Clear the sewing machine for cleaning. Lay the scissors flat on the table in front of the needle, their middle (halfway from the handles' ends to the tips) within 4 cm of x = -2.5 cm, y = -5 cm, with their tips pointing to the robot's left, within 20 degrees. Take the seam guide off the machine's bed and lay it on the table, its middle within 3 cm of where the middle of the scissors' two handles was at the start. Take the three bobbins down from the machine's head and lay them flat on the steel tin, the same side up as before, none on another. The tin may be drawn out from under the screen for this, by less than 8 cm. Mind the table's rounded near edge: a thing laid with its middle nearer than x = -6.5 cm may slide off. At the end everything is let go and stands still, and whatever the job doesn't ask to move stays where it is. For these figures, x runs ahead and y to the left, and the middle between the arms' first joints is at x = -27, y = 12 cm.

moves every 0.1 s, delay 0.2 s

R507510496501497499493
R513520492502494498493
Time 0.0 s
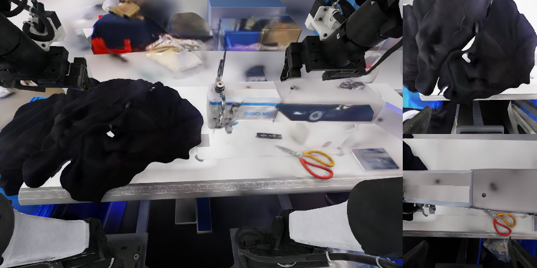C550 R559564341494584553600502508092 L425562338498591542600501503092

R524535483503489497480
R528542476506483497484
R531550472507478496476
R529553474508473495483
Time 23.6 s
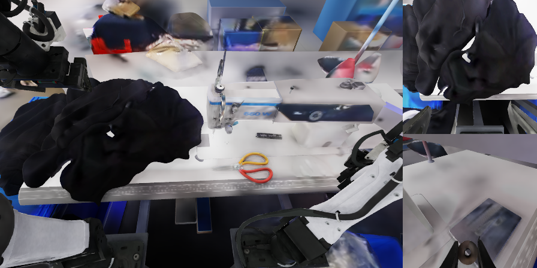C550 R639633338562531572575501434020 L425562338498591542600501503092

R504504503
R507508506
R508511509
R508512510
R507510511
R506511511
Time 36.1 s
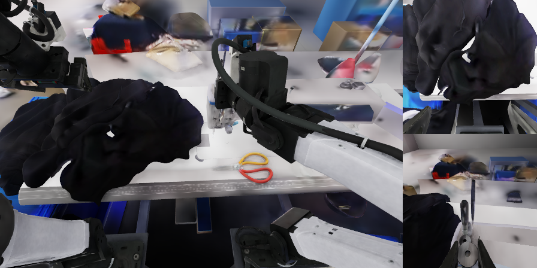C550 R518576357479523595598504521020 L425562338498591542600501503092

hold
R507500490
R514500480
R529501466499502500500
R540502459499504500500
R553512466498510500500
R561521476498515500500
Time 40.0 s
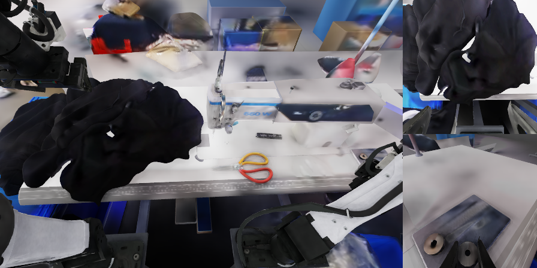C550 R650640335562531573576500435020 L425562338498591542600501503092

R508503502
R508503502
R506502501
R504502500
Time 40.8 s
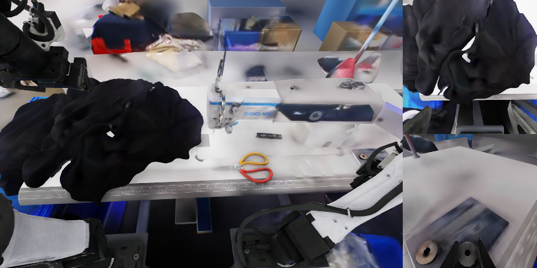C550 R652641335563530572575501434020 L425562338498591542600501503092

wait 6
R499501499499500501521
R499501499499500501521
R500499500500500500511
hold
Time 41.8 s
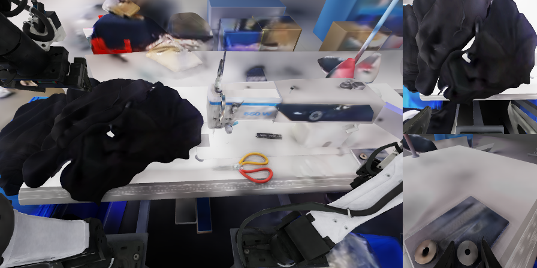C550 R653641335563531572575501434035 L425562338498591542600501503092

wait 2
R497493498500500499500
R495487496501501498500
R488474488501502496500
R482462481502502495500
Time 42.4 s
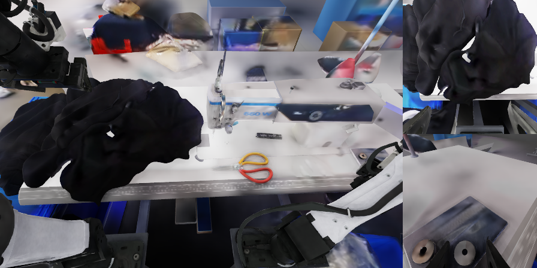C550 R652641335563531571575501434040 L425562338498591542600501503092

R469448483502500494500
R457443486502497494500
R443444492501493496500
R436445498500490497500
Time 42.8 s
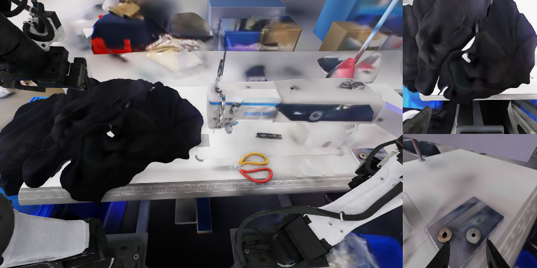C550 R642630330563531571575501433040 L425562338498591542600501503092

R430446505500486497500
R429445507501485495500
R429446507502485495500
R430449506502486496500
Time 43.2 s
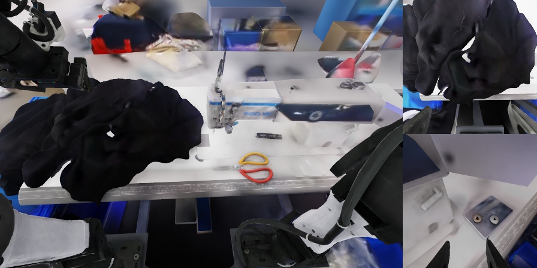C550 R619615329554535576581502442040 L425562338498591542600501503092

R431450505502486496500
R435447506502488496500
R438441507504488495500
R439442507506488495500
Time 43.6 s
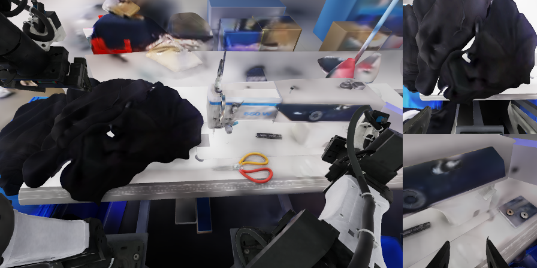C550 R592604331536541584591503460040 L425562338498591542600501503092

R438451506505487497500
R436457505505486498500
R436461505505485499500
R437463505506485499500
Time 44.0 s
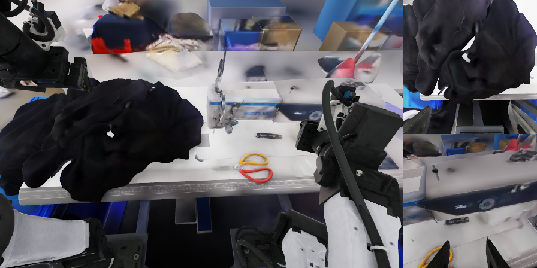C550 R569592334517540590598501481040 L425562338498591542600501503092

R438466506505486500505
R437471508503486501505
R441476512502487502500
R444477515503488502500
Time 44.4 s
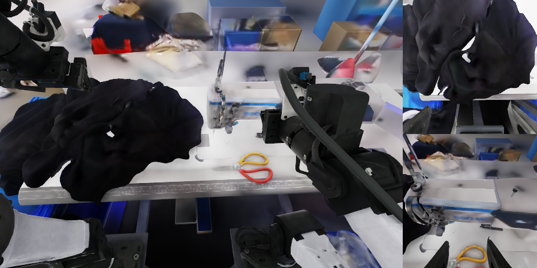C550 R542583336489539592599499512043 L425562338498591542600501503092

R457482525504492503500
R467489533504495503500
R480498537503498503500
R485501538503498502500
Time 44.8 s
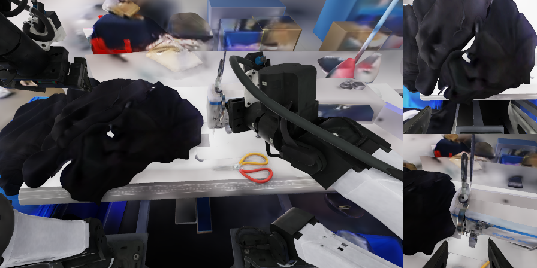C550 R523581342475539588596499528045 L425562338498591542600501503092

R490499532503498502500
R493496525503498502500
R496490515504498502500
R498485508504499502500
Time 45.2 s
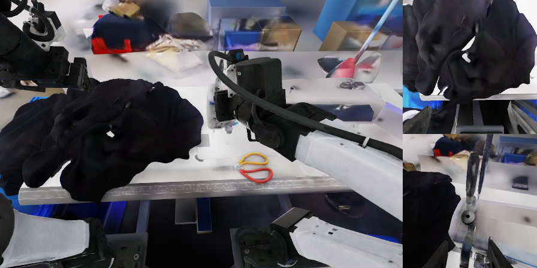C550 R517587355474541588596500528045 L425562338498591542600501503092

R499482505505499502500
R500482505505500502500
R500484504505500502500
R500484504504500502500
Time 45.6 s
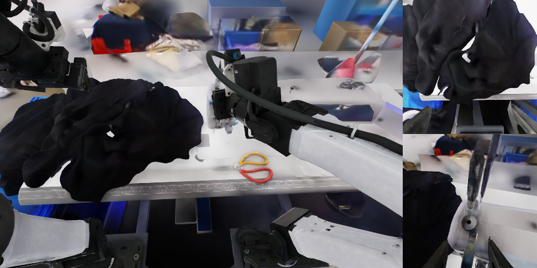C550 R517587356474541587596500529045 L425562338498591542600501503092

R501487503504500502500
R501491502503500501500
R501496500
R500497499
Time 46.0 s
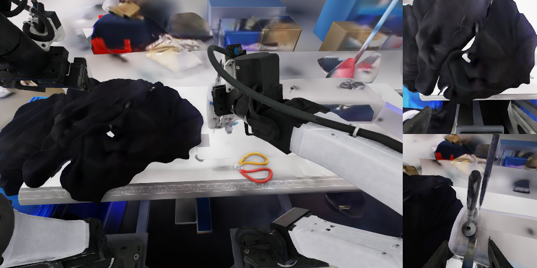C550 R517584357473538589596500529045 L425562338498591542600501503092

R500497499
R500497500
R500498500
hold
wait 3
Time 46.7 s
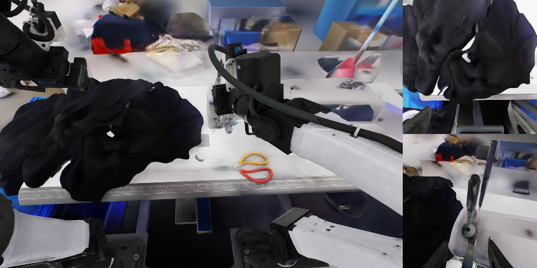C550 R517583357473537589596500529045 L425562338498591542600501503092

hold
R499506505
R497511511
R497516512
R497522511495500498500
R498519509495500498500
R498514508496500499500
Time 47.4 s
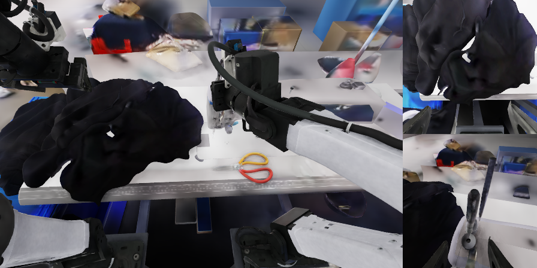C550 R516582360473534590596501529045 L425562338498591542600501503092

R497510509
R497506509
R498506507
R499507504
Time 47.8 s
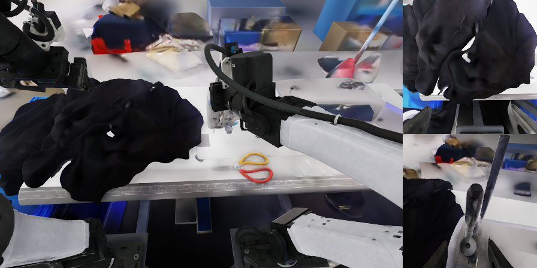C550 R515585362473536589596501528045 L425562338498591542600501503092

R499506503
R499506503
R499506503
R499507502
R500506501
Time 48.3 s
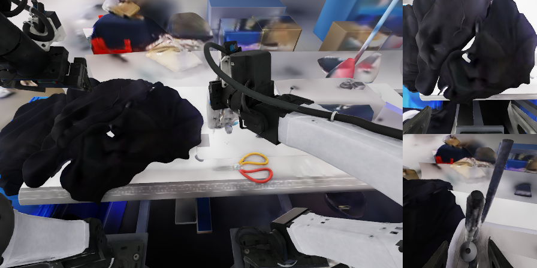C550 R515585363473536589596501528045 L425562338498591542600501503092

R500503501
R500502500
hold
hold
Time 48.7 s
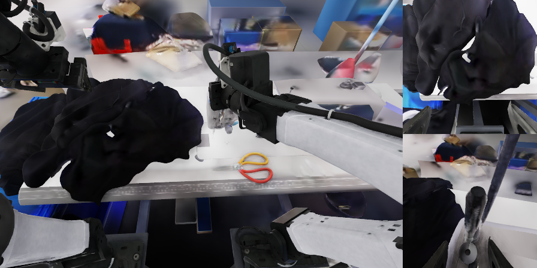C550 R515586364473537589596501528045 L425562338498591542600501503092

hold
R500501500500500500495
R500501500500500500495
R500501500500500500491
R500501500500500499491
R500501500500500499491
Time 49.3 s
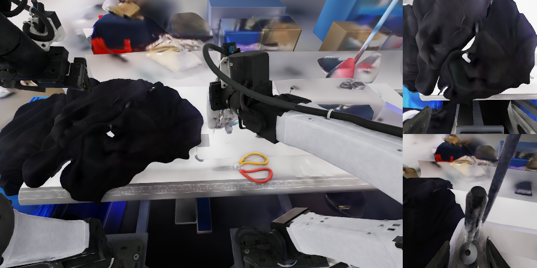C550 R515586364473537589596501528037 L425562338498591542600501503092

R500501500500500500491
R500501500500500500491
R500501500500500500491
R500502499500500500491
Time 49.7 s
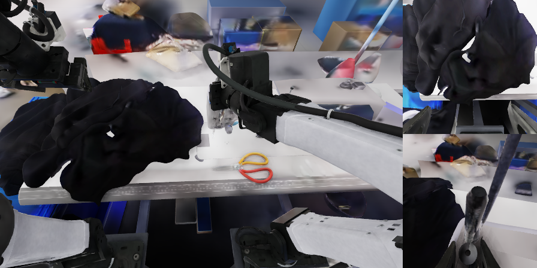C550 R514586364473537589596501529023 L425562338498591542600501503092

R500502499500500500491
R500502499499500500495
R500502499499500500495
R500496499501500500495
